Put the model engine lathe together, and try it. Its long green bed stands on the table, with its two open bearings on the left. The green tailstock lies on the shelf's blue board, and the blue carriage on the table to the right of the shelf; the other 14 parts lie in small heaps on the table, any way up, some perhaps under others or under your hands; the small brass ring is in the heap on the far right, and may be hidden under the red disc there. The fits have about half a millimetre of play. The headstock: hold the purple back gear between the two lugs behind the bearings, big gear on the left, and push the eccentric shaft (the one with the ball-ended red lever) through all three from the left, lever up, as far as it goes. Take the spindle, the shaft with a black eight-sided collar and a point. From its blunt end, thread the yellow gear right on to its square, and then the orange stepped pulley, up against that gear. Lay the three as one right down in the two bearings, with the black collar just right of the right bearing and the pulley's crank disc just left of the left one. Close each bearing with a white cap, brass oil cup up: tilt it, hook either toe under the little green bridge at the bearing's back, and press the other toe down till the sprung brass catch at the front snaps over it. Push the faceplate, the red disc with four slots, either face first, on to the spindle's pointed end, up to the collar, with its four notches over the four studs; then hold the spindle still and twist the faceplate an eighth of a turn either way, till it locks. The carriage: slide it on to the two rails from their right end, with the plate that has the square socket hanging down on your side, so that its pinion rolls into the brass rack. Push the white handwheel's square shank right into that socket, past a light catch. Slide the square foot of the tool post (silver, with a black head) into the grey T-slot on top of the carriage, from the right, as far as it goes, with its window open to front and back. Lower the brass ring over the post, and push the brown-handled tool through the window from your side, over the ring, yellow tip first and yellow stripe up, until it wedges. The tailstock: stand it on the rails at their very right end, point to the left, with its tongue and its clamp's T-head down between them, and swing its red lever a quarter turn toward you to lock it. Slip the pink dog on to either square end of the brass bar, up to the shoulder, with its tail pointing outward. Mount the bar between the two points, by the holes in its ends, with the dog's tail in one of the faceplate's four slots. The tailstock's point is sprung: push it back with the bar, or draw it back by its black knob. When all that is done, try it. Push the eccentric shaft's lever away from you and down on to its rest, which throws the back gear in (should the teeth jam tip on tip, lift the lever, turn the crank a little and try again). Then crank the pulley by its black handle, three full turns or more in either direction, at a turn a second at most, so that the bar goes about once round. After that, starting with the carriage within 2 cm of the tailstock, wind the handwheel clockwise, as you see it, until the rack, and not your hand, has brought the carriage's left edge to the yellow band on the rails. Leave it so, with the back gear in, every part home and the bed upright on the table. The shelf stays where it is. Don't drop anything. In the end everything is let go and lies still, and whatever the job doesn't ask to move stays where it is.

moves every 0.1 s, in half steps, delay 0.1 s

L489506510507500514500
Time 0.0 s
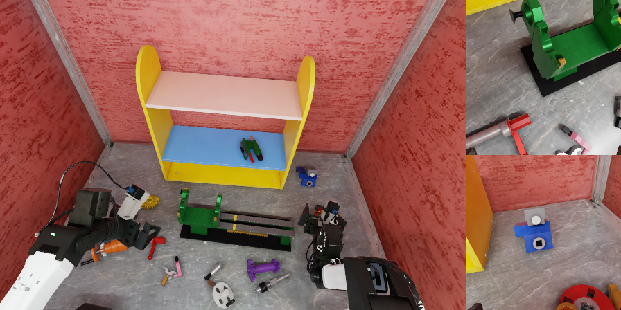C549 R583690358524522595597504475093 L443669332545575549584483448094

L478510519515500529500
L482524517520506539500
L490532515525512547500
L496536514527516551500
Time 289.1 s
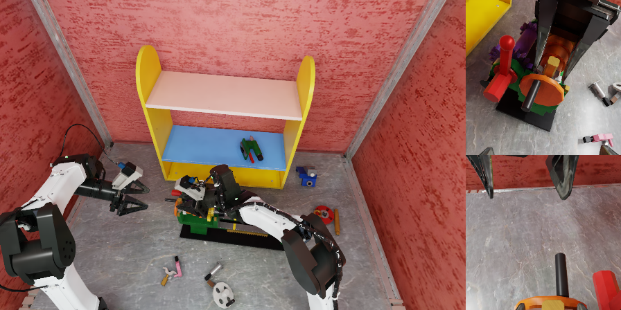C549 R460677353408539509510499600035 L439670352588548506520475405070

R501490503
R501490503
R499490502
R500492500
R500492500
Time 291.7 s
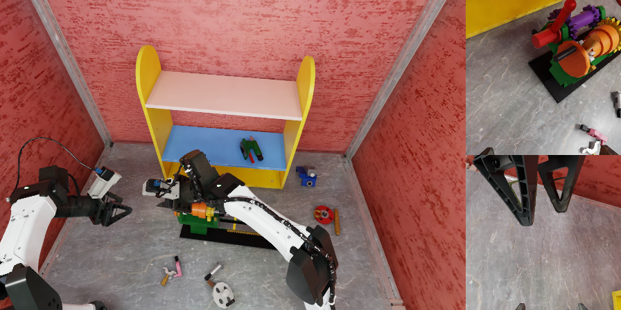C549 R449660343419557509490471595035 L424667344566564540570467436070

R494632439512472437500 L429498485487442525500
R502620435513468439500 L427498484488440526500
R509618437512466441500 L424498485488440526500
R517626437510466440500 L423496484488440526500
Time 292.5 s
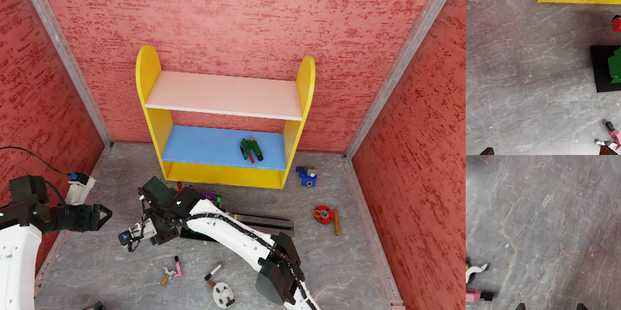C549 R443679323449586500445467577035 L407664335525580554597478488070

R559616441505460437500 L418486476490436527500
R564612444503460436500 L418480476492436528500
R568608446503460436500 L418474476493436529500
R573604449504460434500 L418466476495436530500
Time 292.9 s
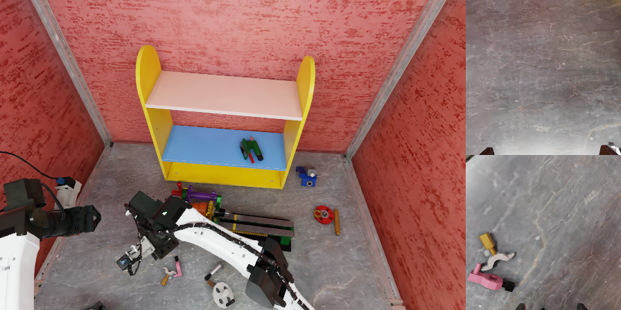C549 R446686315466594498426475563035 L398665330504586550598487516070

R570600450506460435500 L429460485501446529500
R564594453508460436500 L442456494504458527500
R557584463504470446500 L455460500508472522500
R548576466503478454500 L463466505508480517500
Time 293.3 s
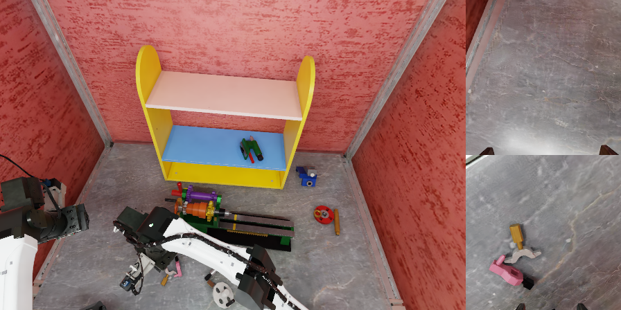C549 R448692309482598500413484547035 L392662327488588546594495535070

R542570472502484461500 L470472507509486515500
R535566475500486467500 L474472507509490515500
R529566473499488468500 L476472508509492515500
R531568475497490467500 L477472509510492514500
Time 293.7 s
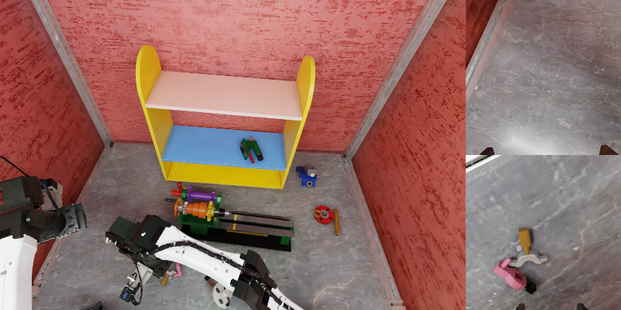C549 R448694307486599502410486541035 L391662327485588545593496538070

R530568476497490467500 L481474511509494513500
R530568476497490467500 L485478512508496510500
R532568476497490467500 L491486511507498507500
R536564481496492469500 L493494507
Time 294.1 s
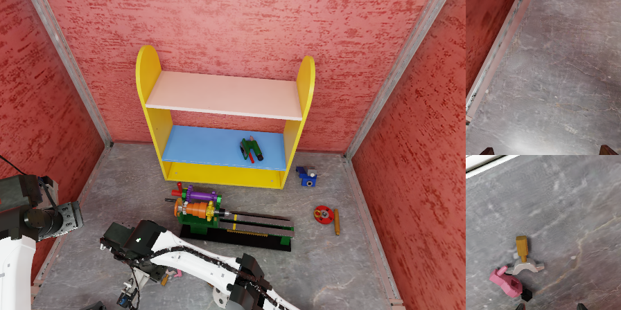C549 R446695305486599503409486538035 L389659328480586547592500540070

R540562485496494469500 L498498503
R541560488495496471500
R543560489495498471500 L502504501
R543560489495498471500 L501506498
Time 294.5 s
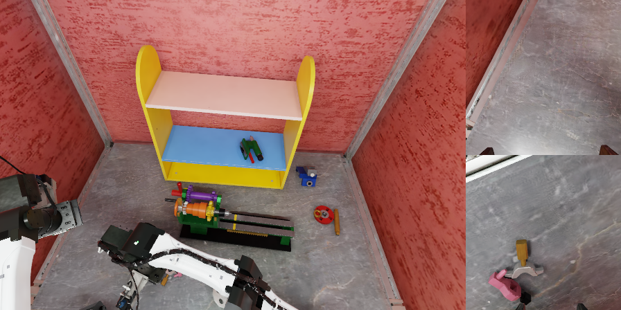C549 R446695304487599503408487537035 L389658328478585549591500540070

R543560489495498471500 L501506498
R537550490496498473500 L501506498
R530540491497498479500 L501506498
R522524492497498486500 L501506498
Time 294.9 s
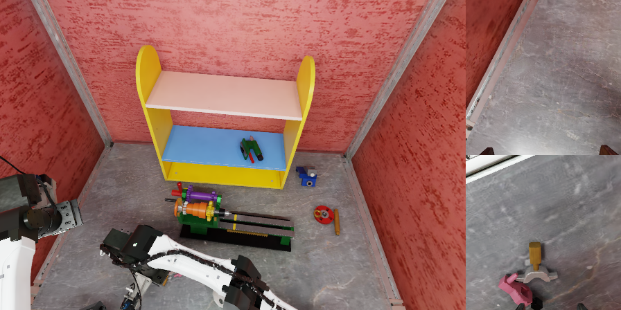C549 R450702304497600501407497536035 L389658328478585549591500540070

R510502495 L501506498
R503494499 L501506498
R500492500 L501504498
R497492501
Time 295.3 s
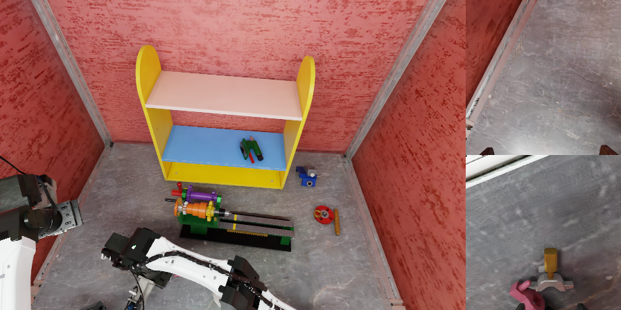C549 R452704303500600501407500536035 L389659328479585548591500540070

R497492501
R496492502
R494492501
R494494501
R494494501
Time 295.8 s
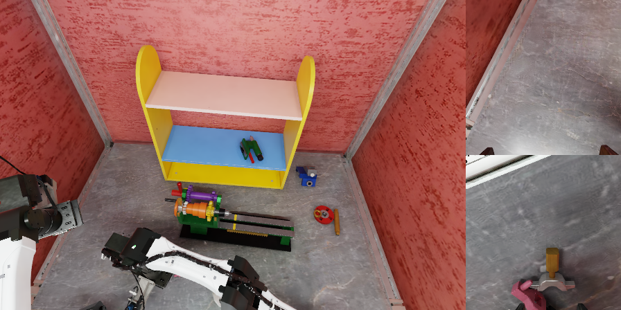C549 R452703303500600501407500536035 L389659328479585548591500540070

R497496501
R497496501
hold
hold
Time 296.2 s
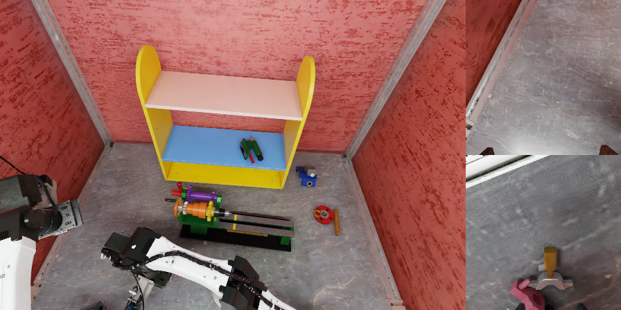C549 R451703303500600501407500536035 L389659328479585548591500540070

R474500507504500512500
R450500515507498523500
R461528513504498517500
R480548509502500508500
R495546504
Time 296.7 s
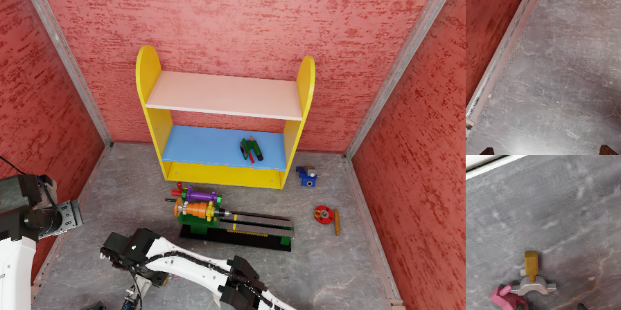C549 R448708304496600502406496535035 L389659328479585548591500540070

R502530501498500503500
R499506502500500504500
R503498499498500503500
R506498499499500502500
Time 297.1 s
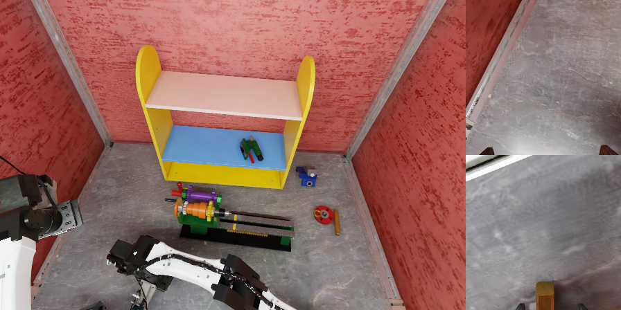C549 R450716303500600501406500535035 L389659328479585548591500540070

R511502498497502501500
R506500499
R499496502
R493494503500500507500
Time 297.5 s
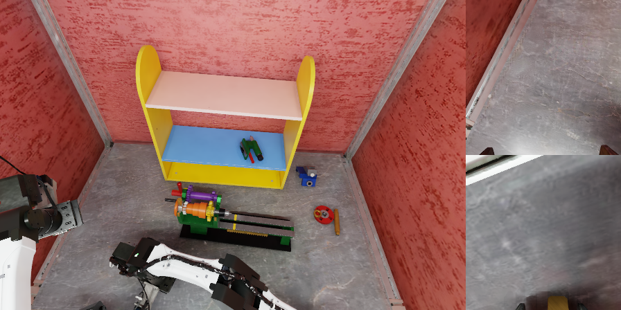C549 R452719303503600500406503535035 L389659328479585548591500540070

R494494501500500507500
R496494502498500506500
R496498502
R496498502
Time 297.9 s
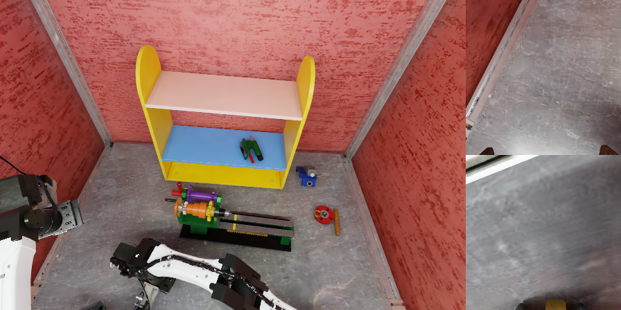C549 R451720303502600500406501535035 L389659328479585548591500540070

R498496499
R498496499
hold
hold
R498496499
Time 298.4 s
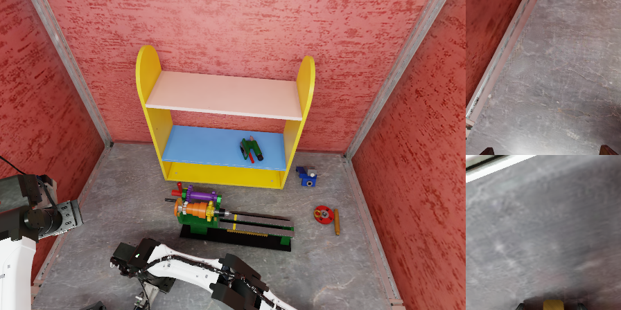C549 R451720303501600501406501535035 L389659328479585548591500540070

R497496498
R498496496
hold
hold
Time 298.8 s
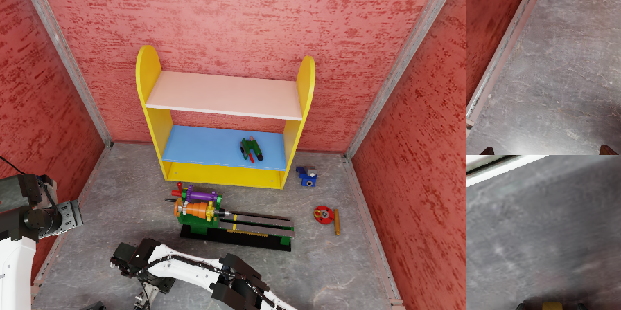C549 R451720303500600500406500534035 L389659328479585548591500540070

hold
hold
hold
R502498501503502499465
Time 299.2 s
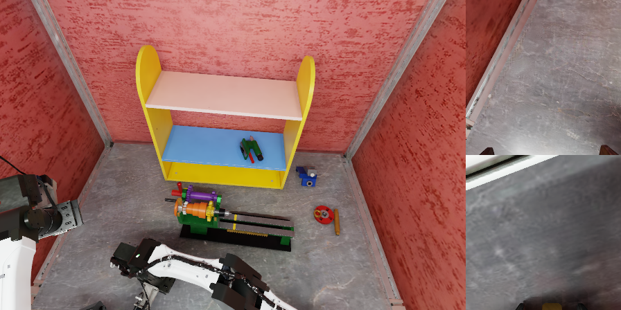C549 R451720302500600499406500534035 L389659328479585548591500540070

R502498501503502499465
R501498503503502499486
R500498504503502499489
R500498504503500499489
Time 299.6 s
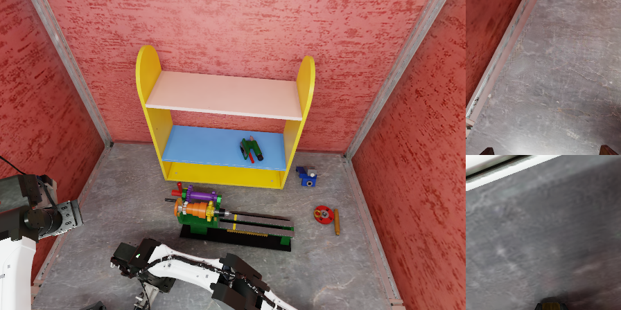C549 R451720302500600499406500534012 L389659328479585548591500540070

R500498504503500499489
R500498504
R500498504
R500498504
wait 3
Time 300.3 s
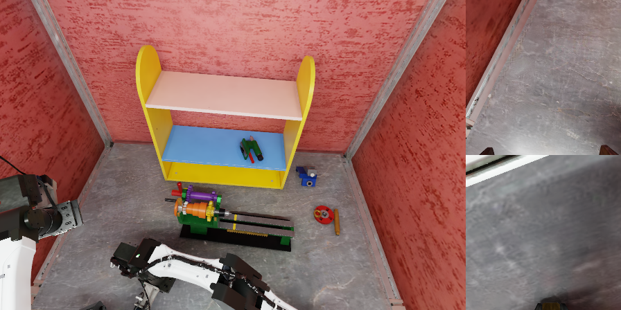C549 R451719303500600500406500534012 L389659328479585548591500540070

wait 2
R503504499
R503504499
R516494494495500492490 L523500512505504489500
R532484487493500486490 L545500522511508479500
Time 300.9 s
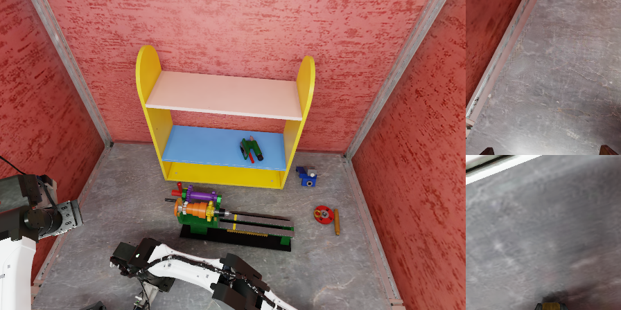C549 R451719303500600500406500534012 L389659328479585548592500540071

R522470495498502489490 L573502530515516474500
R509466501502502497490 L590502534517522470500
R497468508506502502490 L591498537518524471500
R491470513513508506490 L588492540518522471500
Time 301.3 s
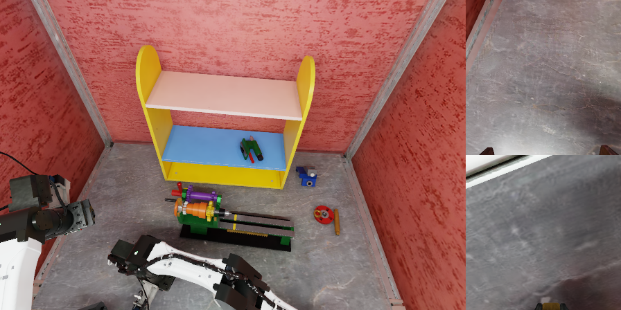C549 R452714303502600501406502535012 L401661331495585552594487530071

R485462516519512512490 L590490541518524471500
R480456520521514516490 L589488543517524473500
R499448497515516514490 L586488541516522472500
R524448470507516512490 L586488541516522472500
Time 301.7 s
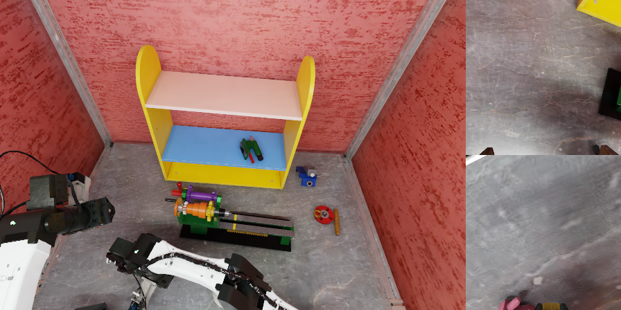C549 R451709306498600508409495541012 L414661335512582556595474517071

R546452446500516504490 L586490541513522473500
R529462455498512506490 L568490534510516478500
R522460455494514510490 L571488534511518476500
R527464451486518510490 L578488534511520476500
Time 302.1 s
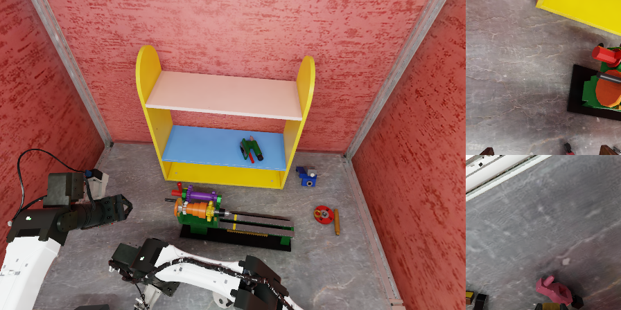C549 R458701299498600509412494547012 L425661339525579556593465507071

R539462442479520510490 L591488537510526473500
R526450441475522517490 L599488535510530473500
R512444444473522520490 L599486530511530472500
R502450449473522520490 L596484524510530473500
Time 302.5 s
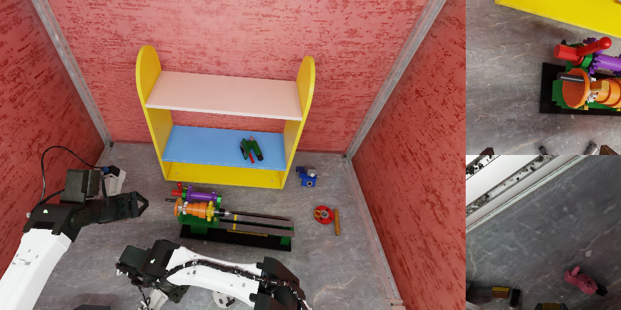C549 R465693293494600501417494556012 L438662342541575552589455494071

R498454451468522520490 L597486515508532472500
R497454453464524519490 L600488507507536474500
R495460459468522517490 L587490501506532475500
R492448461465522521490 L590480503507534474500
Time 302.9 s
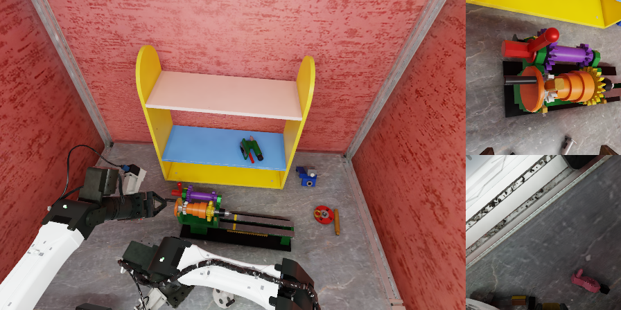C549 R464685287484598491424493565012 L452663343556570545582446480071

R489440469464524522490 L594472506511534472500
R492450476468522520490 L581470507512530474500
R485434483468522524490 L578464519523526472500
R478420486466524531490 L578460531529522469500
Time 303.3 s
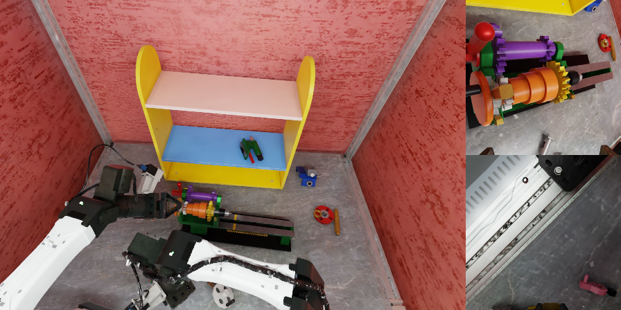C549 R464678284475595482433497574012 L463662343568562538573440468071

R479434489473520528490 L564466529526516474500
R474426495478518531490 L544496509514512483500
R471424501480516535490 L524524489502508489500
R467418507479518536490 L517550470492510495500
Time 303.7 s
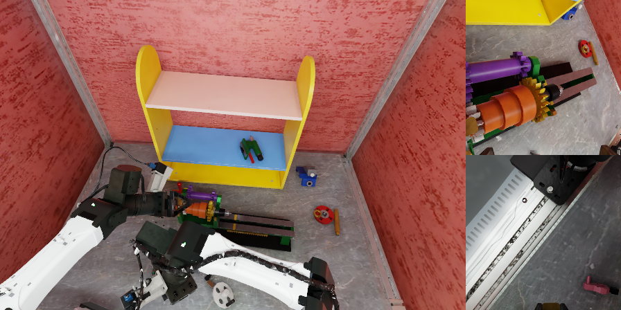C549 R464670284465591476441499581012 L469664344574556538567437462071

R470432507484514532490 L515532474493508496500
R468420513483516537490 L516500486502508494500
R466408519485518542490 L516478498508506491500
R466408523486516544490 L514476500508506491500
